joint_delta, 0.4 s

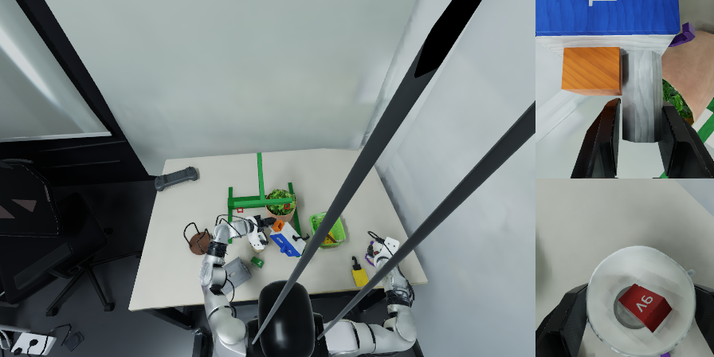R joints -4 -73 -5 13 89 33 -21, 294 -419 75, 67 -36 -65, -48 -87 -1, 72. L joints -78 37 -29 40 64 -65 -18, 397 10 182, 43 -74 -51, 26 64 -72, 24. Camera -59 41 1023, 62 -3 -78, -6 -100 -1

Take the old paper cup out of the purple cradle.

R500500500500500499500494 L500500500500500500500476
